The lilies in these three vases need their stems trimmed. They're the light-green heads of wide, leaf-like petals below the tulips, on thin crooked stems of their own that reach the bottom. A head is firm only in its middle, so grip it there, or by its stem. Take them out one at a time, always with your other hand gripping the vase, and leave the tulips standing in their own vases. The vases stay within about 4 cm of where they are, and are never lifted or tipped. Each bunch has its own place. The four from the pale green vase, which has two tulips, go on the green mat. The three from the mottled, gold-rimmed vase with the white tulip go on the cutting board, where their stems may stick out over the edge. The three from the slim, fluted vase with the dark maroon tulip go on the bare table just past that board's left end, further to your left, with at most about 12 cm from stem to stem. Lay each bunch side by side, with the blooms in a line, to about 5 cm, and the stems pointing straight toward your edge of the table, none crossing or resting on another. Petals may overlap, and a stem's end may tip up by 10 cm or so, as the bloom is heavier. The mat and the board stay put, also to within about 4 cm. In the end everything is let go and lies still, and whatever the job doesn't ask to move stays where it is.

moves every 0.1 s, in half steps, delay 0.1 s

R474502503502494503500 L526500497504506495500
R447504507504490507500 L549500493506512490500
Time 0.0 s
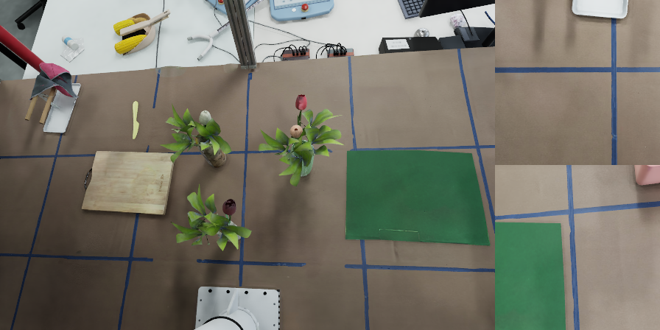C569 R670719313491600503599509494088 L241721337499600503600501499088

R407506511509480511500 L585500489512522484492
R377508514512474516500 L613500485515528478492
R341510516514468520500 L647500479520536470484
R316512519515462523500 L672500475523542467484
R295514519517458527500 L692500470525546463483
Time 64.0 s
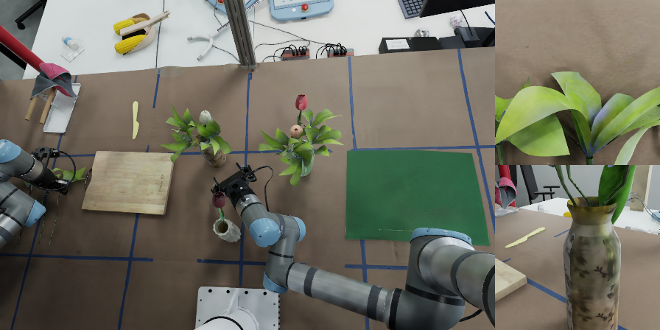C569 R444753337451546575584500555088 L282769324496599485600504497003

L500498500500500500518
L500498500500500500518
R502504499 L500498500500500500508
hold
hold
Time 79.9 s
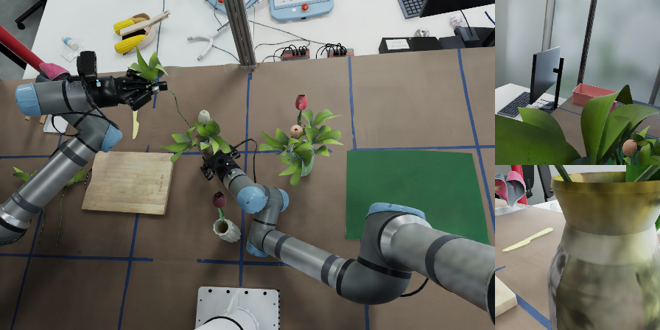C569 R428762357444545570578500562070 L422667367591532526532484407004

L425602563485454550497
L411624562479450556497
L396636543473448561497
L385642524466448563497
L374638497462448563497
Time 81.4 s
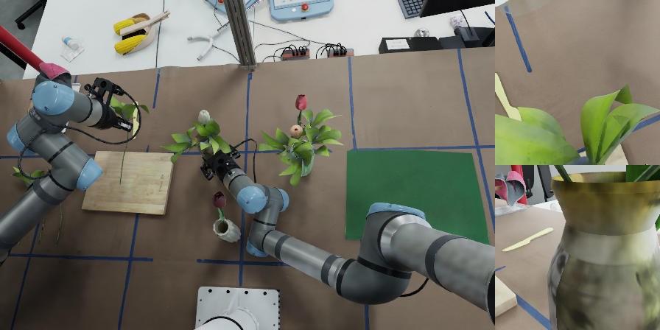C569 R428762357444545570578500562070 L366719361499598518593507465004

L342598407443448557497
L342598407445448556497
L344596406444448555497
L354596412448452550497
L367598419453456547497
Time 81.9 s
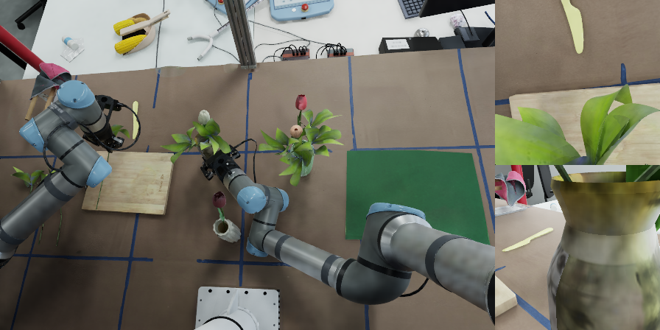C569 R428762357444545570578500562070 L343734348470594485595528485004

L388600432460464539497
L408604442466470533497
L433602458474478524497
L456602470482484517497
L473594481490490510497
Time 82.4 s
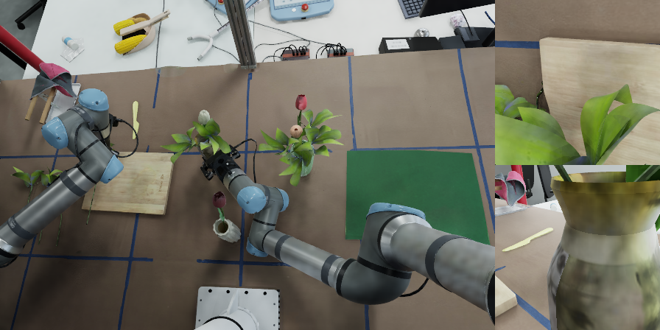C569 R428762357444545570578500562070 L328750339458583463590543494004

L487586489494494506497
L494572494
L500558496
L501544497
L501534497
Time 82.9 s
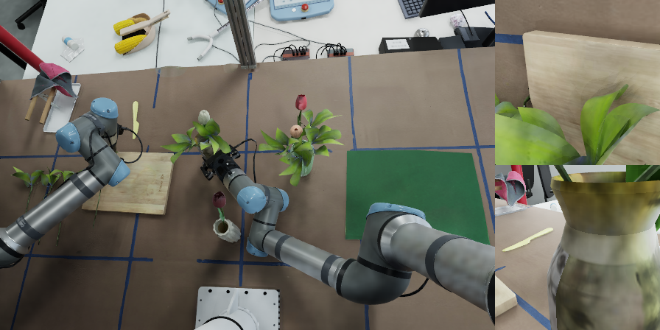C569 R428762357444545570578500562070 L326761338457581460589545495004

L501524497
L502514499
L503508498
L503504498
L503502498
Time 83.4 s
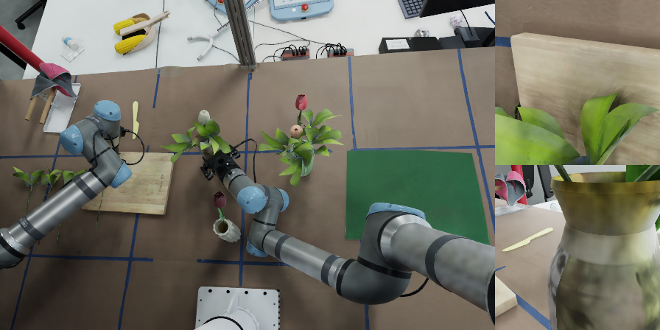C569 R428762357444545570578500562070 L326763338457581459589545495004

hold
hold
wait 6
L498500501500500500517
L498500501500500500517
L500500500500500500517
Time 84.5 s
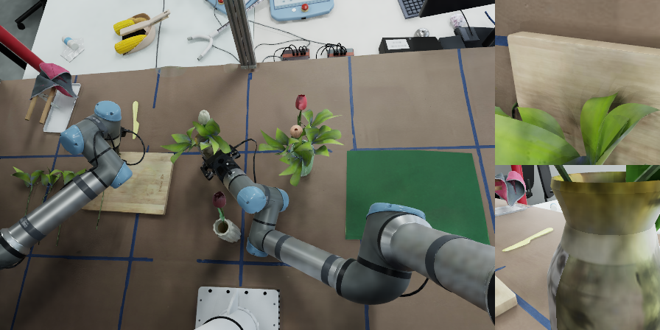C569 R428762357444545570578500562070 L326764338457581459589545495004

L498500501500500500517
L500500500500500500509
hold
hold
hold
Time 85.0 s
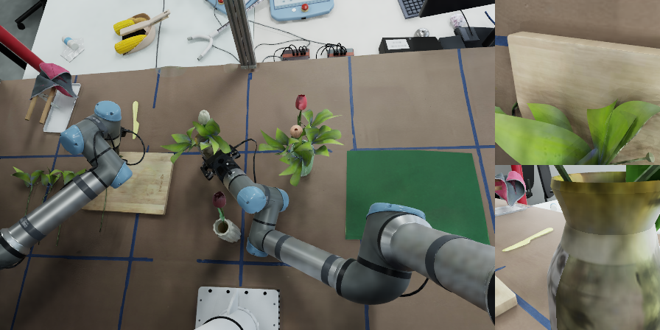C569 R428762357444545570578500562070 L326764338457581459589545495020

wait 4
L504492503
L507486505
L515470510
L522456515
L531438519503502498500
L541424523504506495500
L549414523509512488500
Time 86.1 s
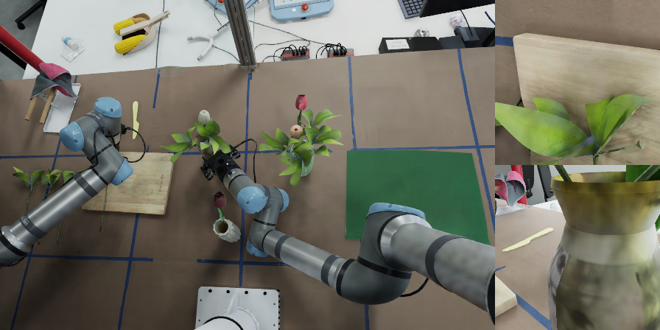C569 R428762357444545570578500562070 L329759339457581459589545495020

L558406522513518481500
L565406518519530473511
L570410514526538465511
L574418509531546457519
L576422505536554450519
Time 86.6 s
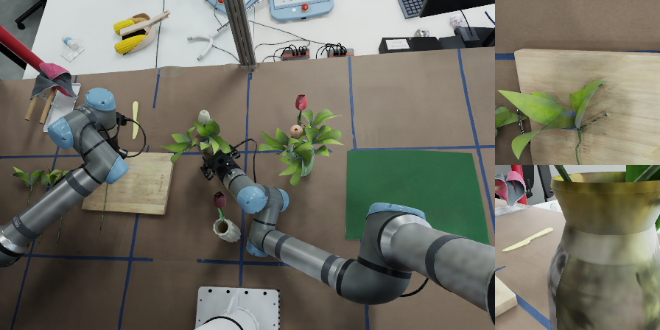C569 R428762357444545570578500562070 L339745342464589473593534486028

L578426504539558443519
L580430503541562442515
L582430502542562440517
L582432502542564440515
L582432502542564440517
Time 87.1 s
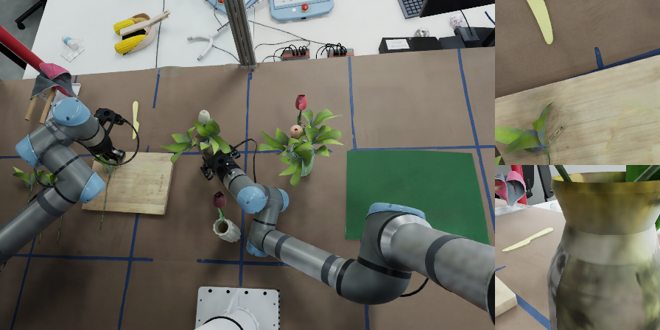C569 R428762357444545570578500562070 L350736343485599498593513464046

L580434503542564440515
L579434501542564440517
L577434502542564440514
L577436502542564440514
L576436501542564440512
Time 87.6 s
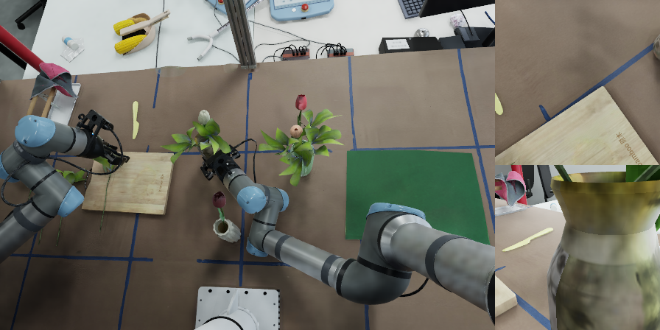C569 R428762357444545570578500562070 L364726345523595520575496434066

L574438502542564440512
L574438502542564440510
L573438500543564441511
L572438501543564441509
L573436500543564441506
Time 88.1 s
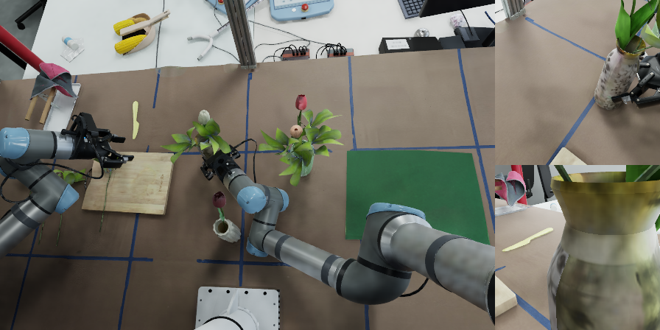C569 R428762357444545570578500562070 L376717345559577525547493412079

L573436500543564441500
L573438500543564441500
L573440500541564442500
L573450500539560446500
L575460499534554451500
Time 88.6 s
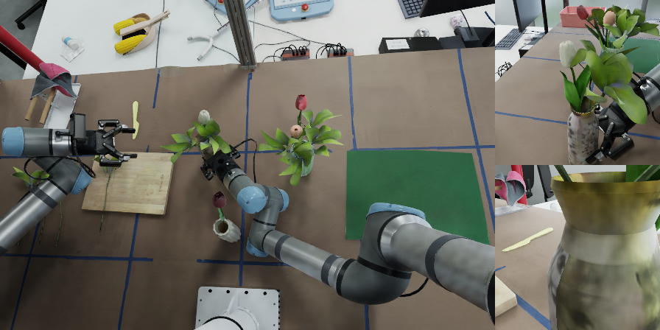C569 R428762357444545570578500562070 L388708346585550515515505401083

L572474498529544461500
L570486497524536468500
L564500496515526478500
L558510497510516485500
L542512497506510490500
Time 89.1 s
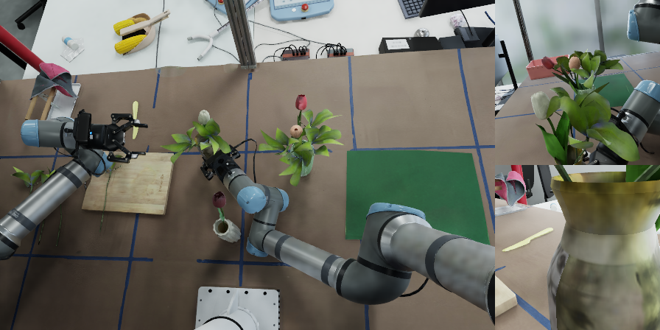C569 R428762357444545570578500562070 L398705346594533502496516401083

L529510498503506494500
L515506498
L508504498
L503502498
hold
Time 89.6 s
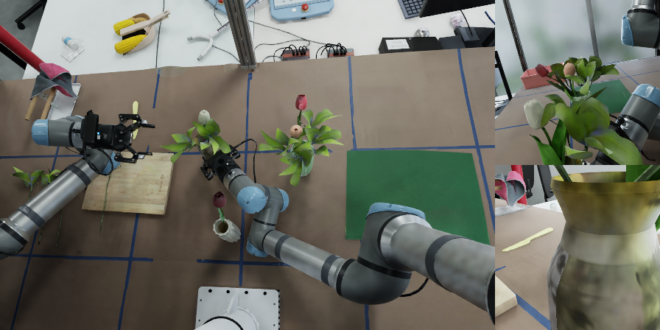C569 R428762357444545570578500562070 L401706346595530500495518402083

hold
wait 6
L513500499
L525502500501500497500
L543504499500502496500
L558506497501502493500
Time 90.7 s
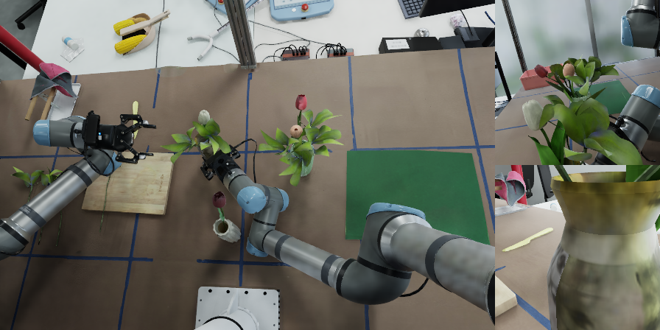C569 R428762357444545570578500562070 L403706346596529500494518402083

L571508496501504493500
L580510496501504490500
L585512496502504492500
L586512498501504493500
L579514497502502495500
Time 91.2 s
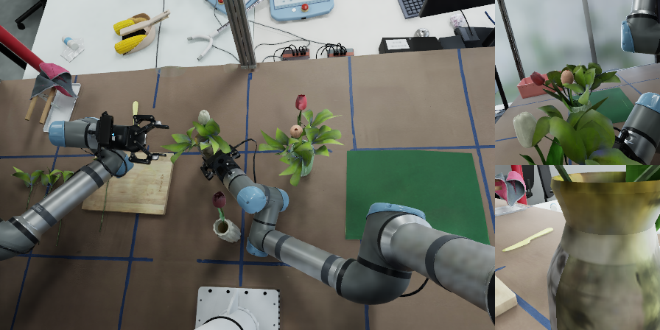C569 R428762357444545570578500562070 L414707345597526498493519402083

L572514498
L561514498
L552512498
L541510500
L532508500
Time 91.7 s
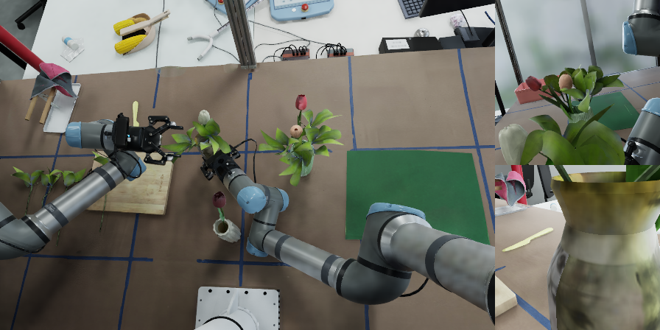C569 R428762357444545570578500562070 L424709345597524498493519402083

L521506500500500500460
L513504499500500500460
L507502501500500500460
L504502500
L503502501500500500460
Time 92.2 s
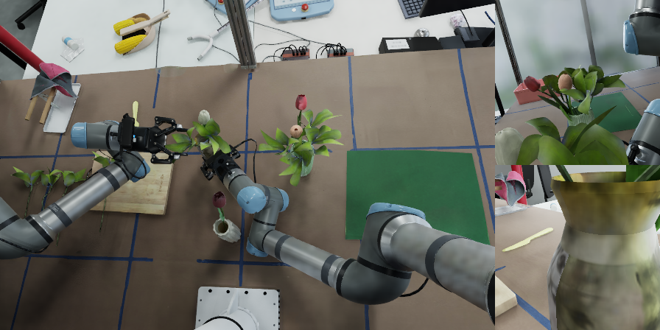C569 R428762357444545570578500562070 L426710345597524498493519402056

L503502501500500500460
L501502502500500500460
L500500500500500500460
hold
hold
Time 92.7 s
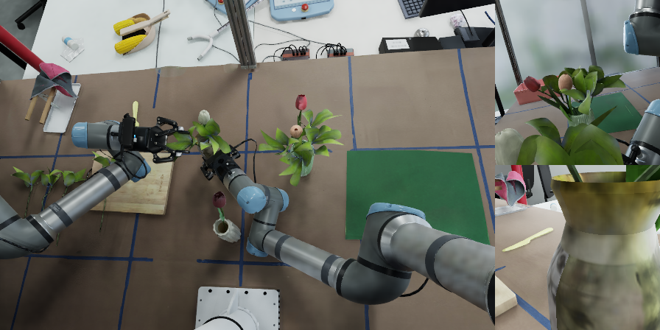C569 R428762357444545570578500562070 L427710345597524498493519402056

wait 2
L497492499
L497484499
L495470498
L493456499
L491434500
L488418500
L487400498
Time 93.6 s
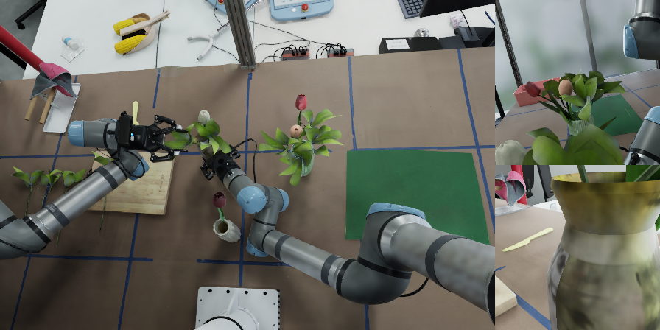C569 R428762357444545570578500562070 L426704344597524498493519402056

L486386499
L485374497
L482364496
L482358496
L481354495
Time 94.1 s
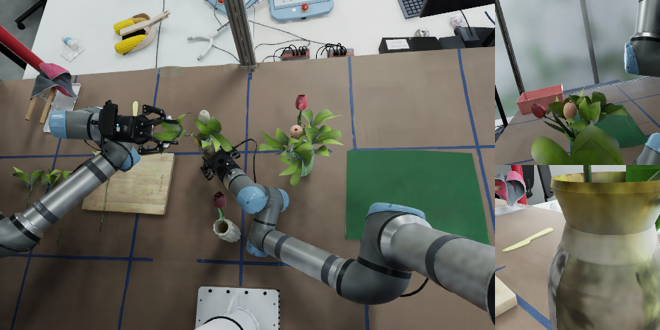C569 R428762357444545570578500562070 L424686344597524498493519402056

L484354495
L484354495
L486364496
L487374498
L492390498
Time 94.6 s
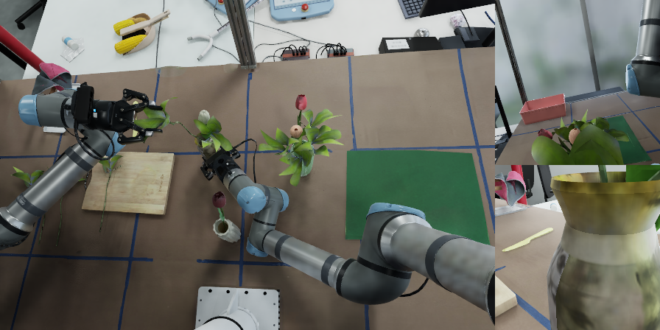C569 R428762357444545570578500562070 L422666343597524498493519402056

L495404498
L497430499
L498454501
L498472501
L498484501
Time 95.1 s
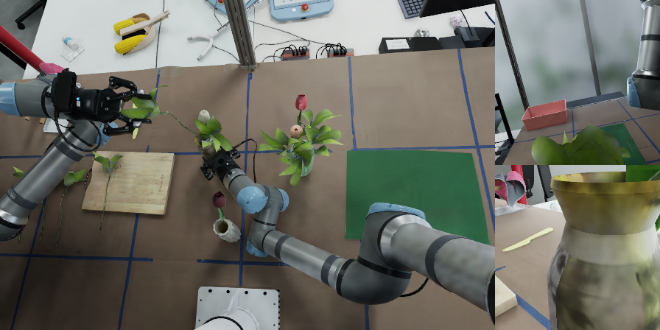C569 R428762357444545570578500562070 L421655343597524498493519402056

L498490501
L500492500
L500494500
hold
hold
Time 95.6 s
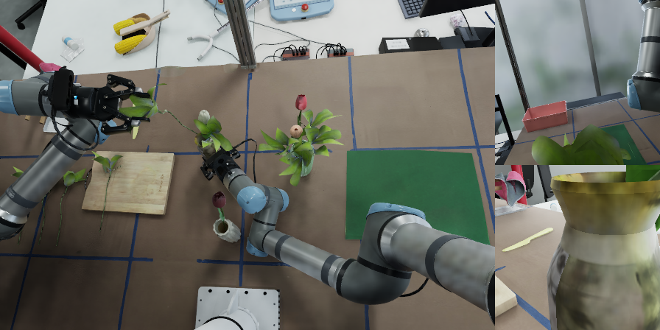C569 R428762357444545570578500562070 L421653343597524498493519402056

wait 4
L497496502497498502490
L492492502494496506490
L479500503488490511490
L466512505482484517490
L449538508474474526490
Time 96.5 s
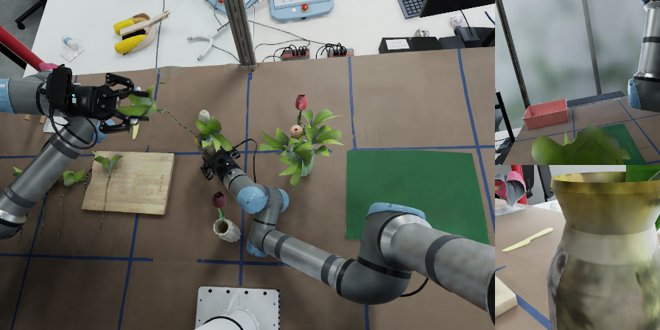C569 R428762357444545570578500562070 L420653343596527499495516401056

L436560509466466533490
L422588512458460540490
L410610512452454545490
L403626511448450550490
L398636511444448552490
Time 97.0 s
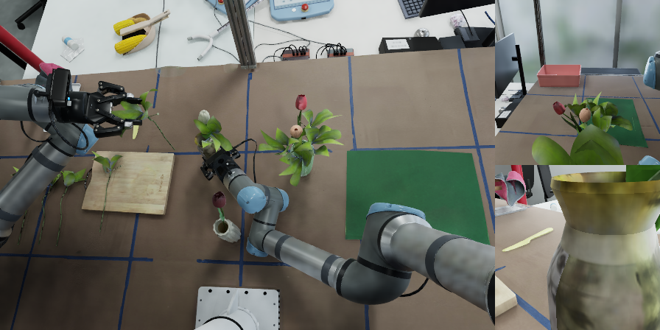C569 R428762357444545570578500562070 L410664345588546510513497401056

L395640509443446553490
L394644507443446553490
L394646507443446553490
L393646505443448553490
L393646505443448553490
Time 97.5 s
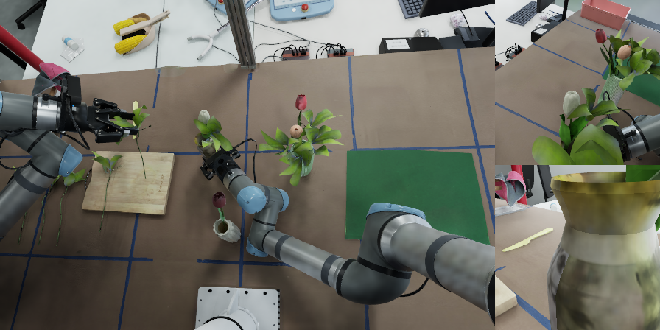C569 R428762357444545570578500562070 L395685347568572516544477413056

L394646503443448553490
L394646503444448555490
L394644503444446555490
L394644503444446555490
L394642503442446556490
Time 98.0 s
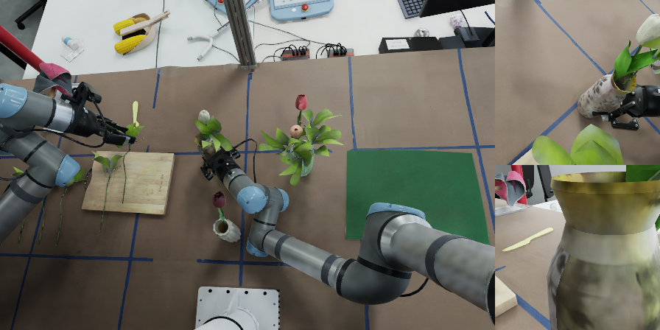C569 R428762357444545570578500562070 L379706349542591507572471437056

L395642502443446553490
L395642502441446554490
L395640502443448553490
L398640502443448553490
L407638502448452550490
